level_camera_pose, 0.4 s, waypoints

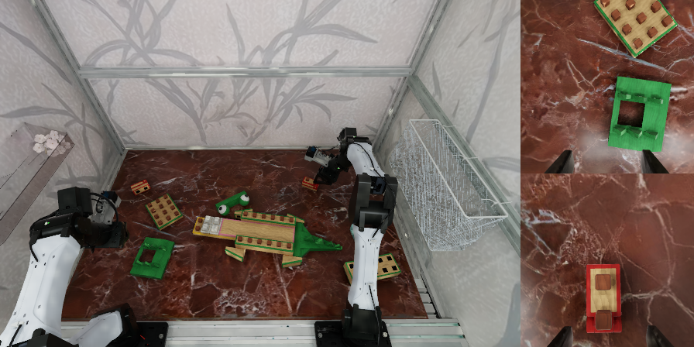R 222 805 660, -44 87 23, 45 0 89, 53. L -414 702 357, -2 91 42, 100 2 1, 49. Camera 876, 0 77 64, 100 1 0
R556701415456587523545500589053 L396675339498591542600502501049

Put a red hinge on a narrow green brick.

R551710416455587522544500590052 L396675339498591542600502501050
